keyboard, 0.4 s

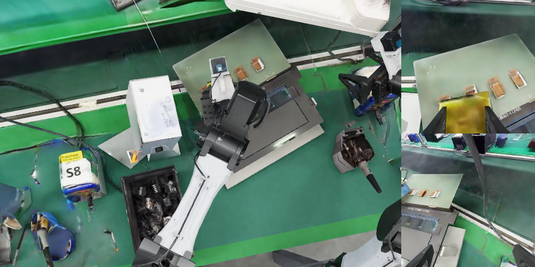R 346 962 346, -67 51 54, 70 20 68, 95. L 46 993 303, -10 68 73, 98 -6 18, 44. Camera 1177, 0 98 20, 100 0 0

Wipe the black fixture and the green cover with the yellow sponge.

L> a16 f4 w1 q1 l1 x4
